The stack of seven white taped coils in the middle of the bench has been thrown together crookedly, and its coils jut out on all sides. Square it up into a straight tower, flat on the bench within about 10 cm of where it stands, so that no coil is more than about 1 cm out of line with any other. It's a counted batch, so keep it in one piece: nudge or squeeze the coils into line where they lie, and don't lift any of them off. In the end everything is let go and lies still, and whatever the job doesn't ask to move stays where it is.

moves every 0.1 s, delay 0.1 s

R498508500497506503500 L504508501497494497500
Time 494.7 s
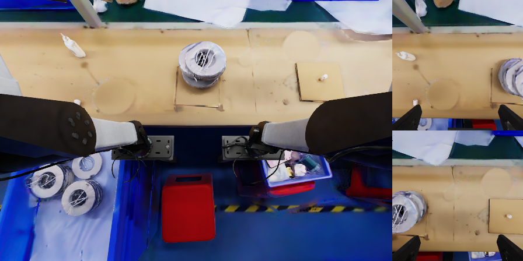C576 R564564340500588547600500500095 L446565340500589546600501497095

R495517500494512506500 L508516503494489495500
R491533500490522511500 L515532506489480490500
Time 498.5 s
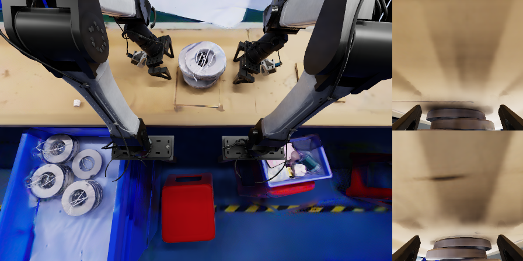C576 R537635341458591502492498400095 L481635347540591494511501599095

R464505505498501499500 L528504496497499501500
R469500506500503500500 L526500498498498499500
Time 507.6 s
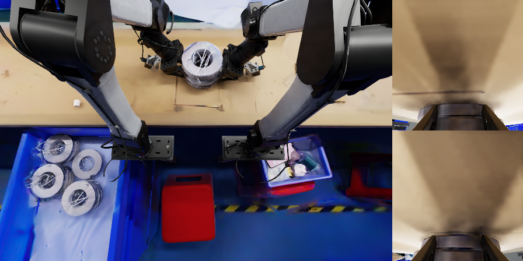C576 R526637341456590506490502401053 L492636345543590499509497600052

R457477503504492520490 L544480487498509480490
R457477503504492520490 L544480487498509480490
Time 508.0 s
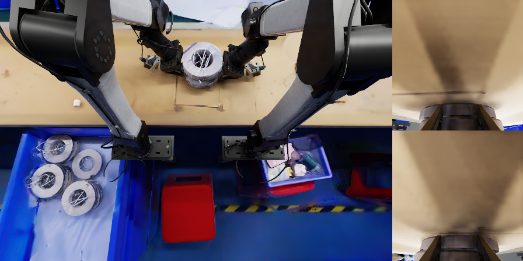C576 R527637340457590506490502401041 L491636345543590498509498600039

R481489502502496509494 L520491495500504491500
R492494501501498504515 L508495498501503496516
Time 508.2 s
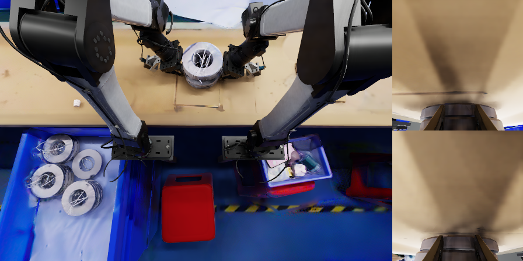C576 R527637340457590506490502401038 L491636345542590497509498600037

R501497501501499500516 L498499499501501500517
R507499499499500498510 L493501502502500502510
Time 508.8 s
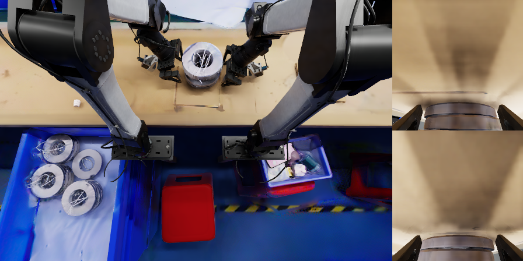C576 R530635339458591503490499401093 L488634345541591495510501600094

R508476500500499494500 L491479498501501506500
R506482499500499494500 L493483497501501505500
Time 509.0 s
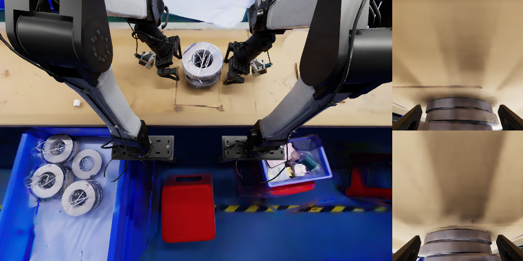C576 R531632340459591503490499400093 L487631345539592495510501599094

R504488499500499495500 L495489497501500504500
R503491499501500496500 L496491499502500504500
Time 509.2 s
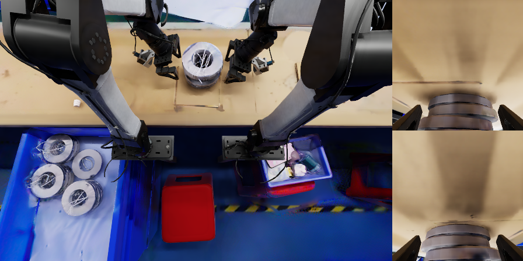C576 R531632339460592502490498400093 L487630344538592494510502599094

R503490502502500497500 L497492500502500503500
R503490503502500497500 L498491501503500502500
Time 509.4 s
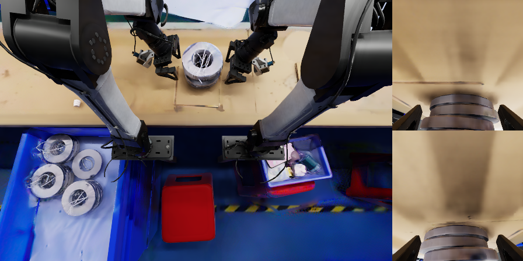C576 R532631339461592502490498401093 L486631344537593494510503599094

R502491503502500497500 L498491501503501502500
R502492503 L499492502503501502500
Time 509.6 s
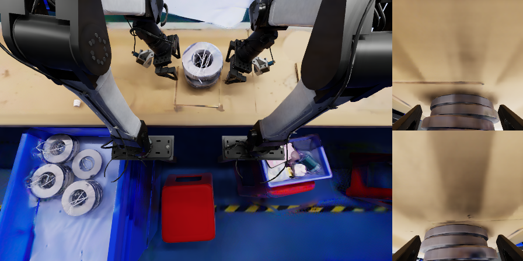C576 R532630339462592502490498400093 L486629344537593495510502599094

R501494503 L499496501
R500498501
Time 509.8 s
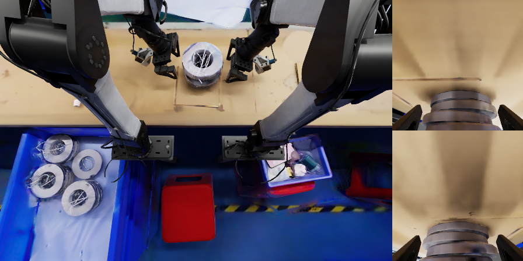C576 R532629339463593503490500400093 L486628344536593496510500599094

hold
hold
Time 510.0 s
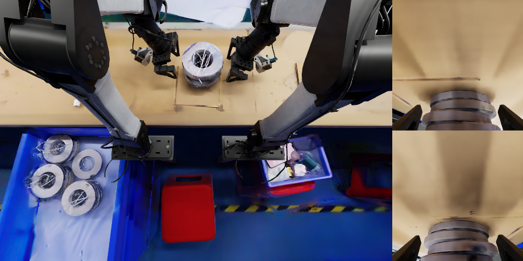C576 R532629339463593503490500400093 L485628344536593496510500599094

hold
hold
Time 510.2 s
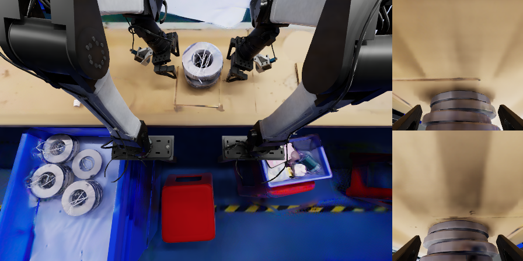C576 R532629339463593503491500400093 L485628344536593496510500599094

hold
R506500498500500502500 L493499499500500498500
R512500496500500503500 L486499497500500497500
R515506494500500504500 L483505496499500496500
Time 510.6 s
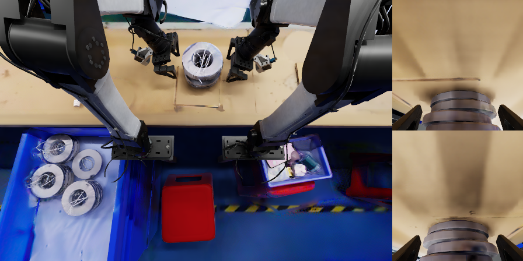C576 R533629339463593503491500400093 L484628345536593497511500599094

R516512493500500504500 L483513494499500496500
R510520492500499505500 L489521492498501496500
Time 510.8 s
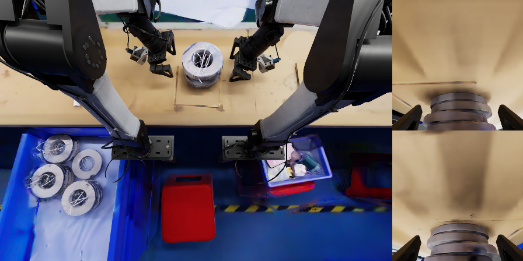C576 R537630339463593504489500401093 L480628345537593497510499600094

R505525493500498505500 L494526493498501496500
R502524497501498504500 L497524498499501496500
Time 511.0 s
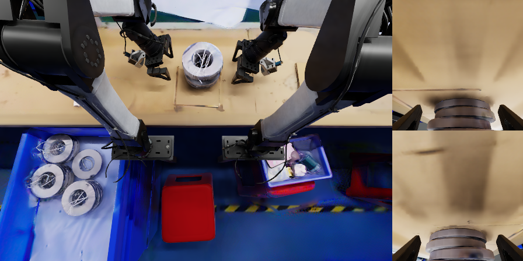C576 R538632338461592504489500401093 L479631343537593497510499599094

R501521498501498504500 L499523499499500496500
R500515500501498503500 L500518499498500497500
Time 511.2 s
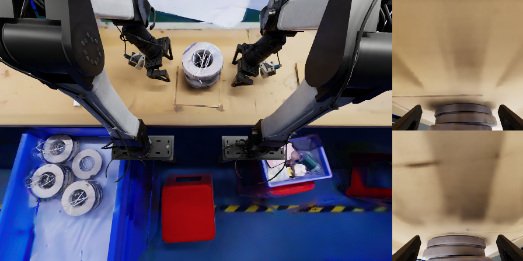C576 R538635337461592504490500401093 L479633343538592497511499599094

R500511500500499503500 L501513498498500497500
R499509498 L501511498498500497500
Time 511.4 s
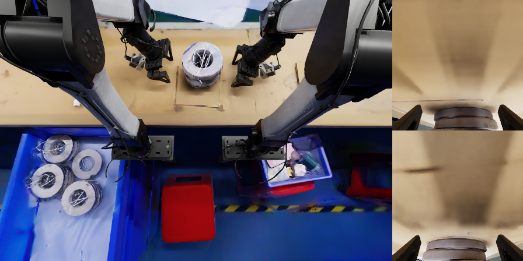C576 R538635338461592504490501400094 L479634344539592497511499599094

R499508498 L500510497498500497500
R499507497 L500510497498499498500
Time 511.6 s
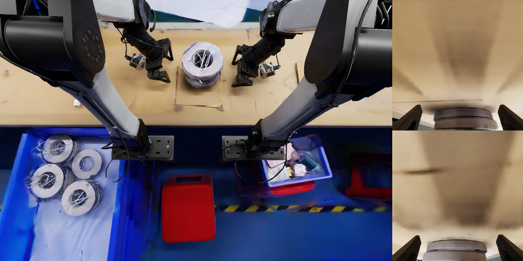C576 R538636338460592504491501400094 L479634344539592497511498599094

R499507497 L500510496497499498500
R500506497 L500509496497499498500
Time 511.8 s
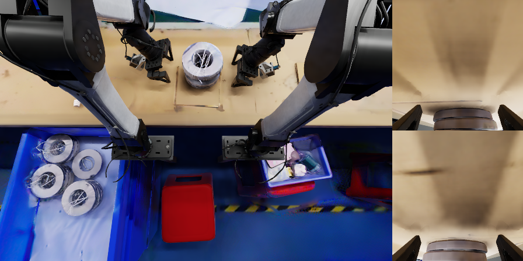C576 R538636338460591504491500400094 L479635344540592497511499599094

R500505497 L500505498
R500502499 L500502499
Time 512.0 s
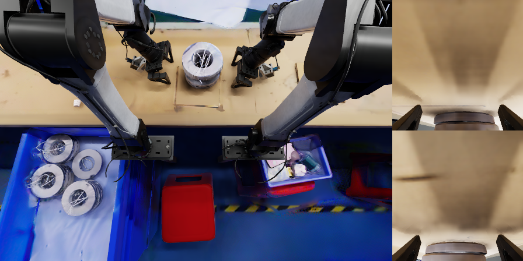C576 R538637338459591503491500400094 L479636343541591495510500599094

hold
hold
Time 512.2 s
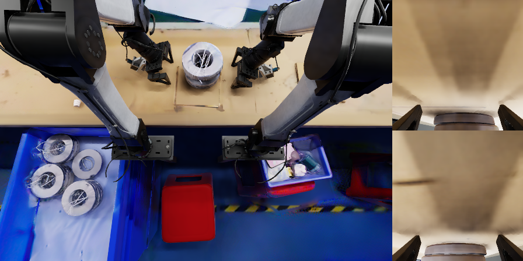C576 R538637338458591503491500400094 L479636343541591496510500599094

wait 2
R491501502501500500495 L509500501501500501495
R482502505501500500495 L517500502501500500495
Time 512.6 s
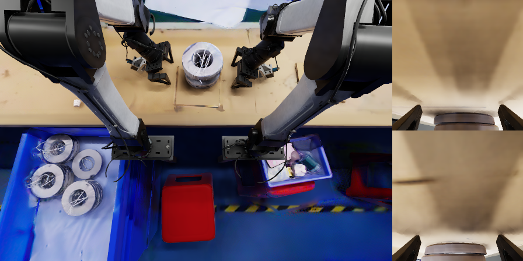C576 R538637338458591504491500400092 L479636343541591496510500599092

R474501507501501500490 L526499503502500500490
R468500508501501500490 L532499503502500500490
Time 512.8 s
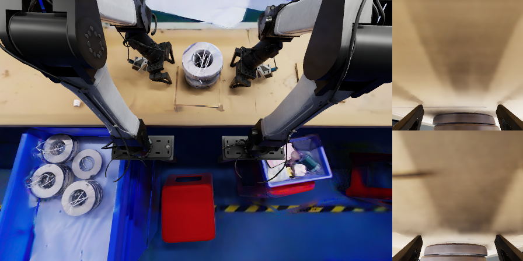C576 R535638338458591504492501400086 L482637343541591496512499599086

R469497508502502502490 L532497503502499498490
R471495509502502504490 L531495503501498497490
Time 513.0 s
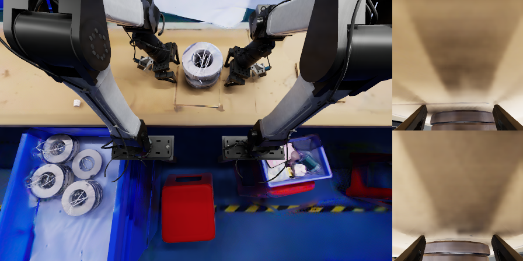C576 R529638339458591504494501400078 L488637343541591496513498599078

R470490509503500508491 L532490502501500492491
R467486509504498512495 L535486500501502488495
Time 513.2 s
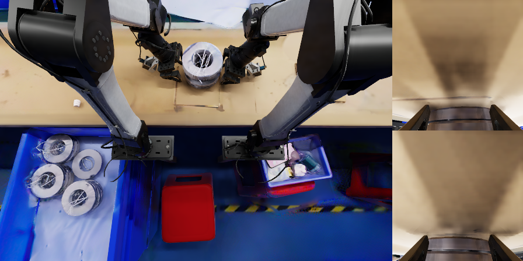C576 R526637340456590505493502400071 L492636343543590496514498599071

R464482509505497515500 L538482499501503484500
R454477509506493520500 L548477497501506480500
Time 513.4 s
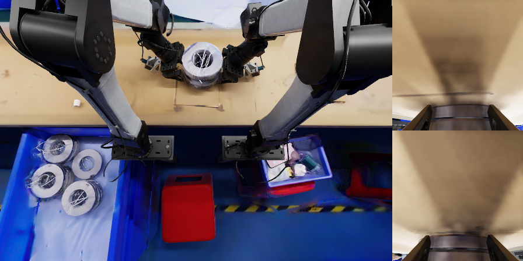C576 R525637340456590505491501400070 L492636343543590496511499599069

R456477508506493519495 L547477496501507480495
R458478508507492519495 L547477496502508480495
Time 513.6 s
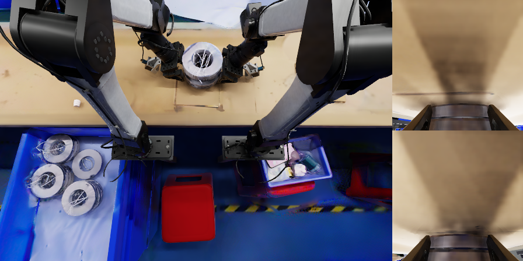C576 R525637340456589505489501401069 L492636344544590497509499600067

R459478508507491519490 L545477495502509480490
R460478506507491519490 L543477493501510480490
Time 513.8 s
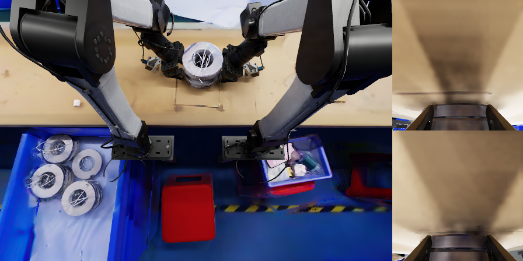C576 R525637340456590506489501401064 L492636344544590498509498600062

R461478505506491519490 L542478493501510480490
R461478505506491520490 L542478492501510480490
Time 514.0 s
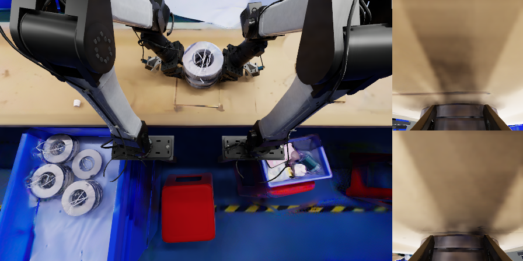C576 R526637341456590506490502401058 L492636344544590497509498600055

R460478505505492520490 L542477493500509480490
R460478505505492520490 L543477493500509480490
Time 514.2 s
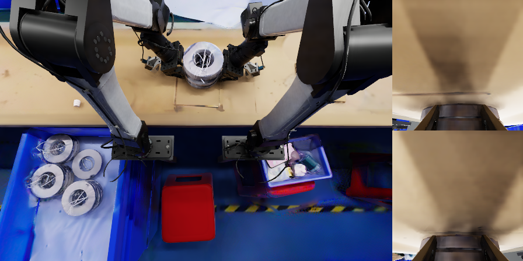C576 R526637341456590506490502400052 L492636344543590497510498600049

R459478505505492520490 L544477493501509480490
R459478505505492520490 L544477494501509480490
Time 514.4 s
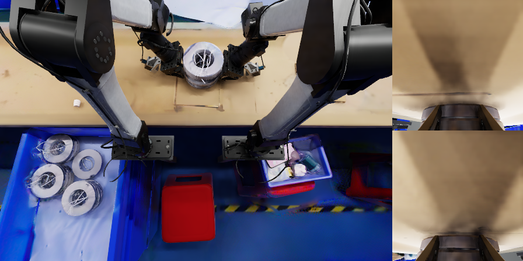C576 R526637340456590506490502400046 L492636344543590497510499600043

R471484504504494514490 L531484496501506486493
R483490503503496508493 L518489499501504491500
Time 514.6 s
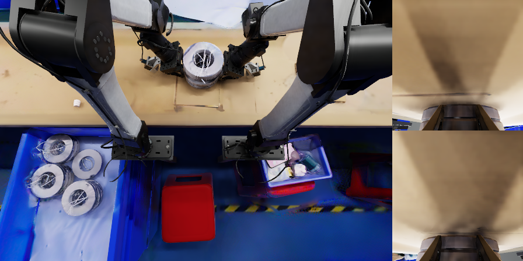C576 R527637340456590506490502401040 L491636344543590497510499599037

R494495502501498503514 L506494501501502496517
R503498501501499499516 L496497502501501500517
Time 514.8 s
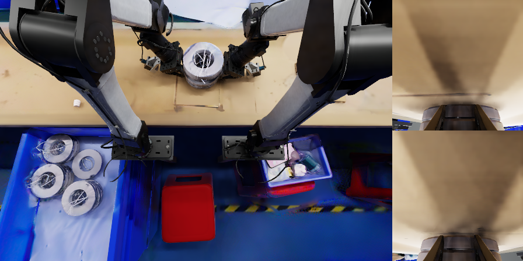C576 R527637341456590507490503400044 L491636343543590496510500599044

R509500498499500497510 L490499505502500503509
R515493496497501495540 L485491504501499505540
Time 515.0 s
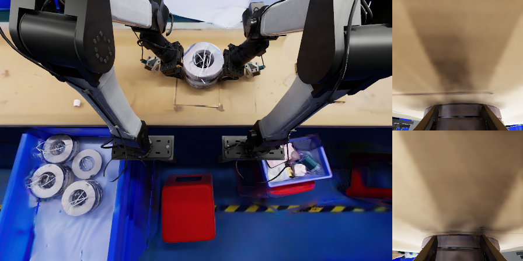C576 R526637341455589507491503400053 L491636343544590496511498599054

R519484494496501494540 L480483503498499506540
R517477496496500493522 L483476502499500507521
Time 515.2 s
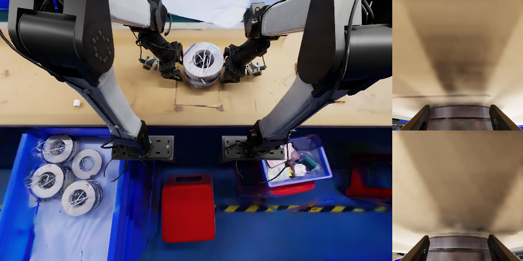C576 R529637339457590504490500400092 L489636343542591495510500599093

R514471499499499493500 L487471504501501507500
R509475500501499494500 L492476501501501506500
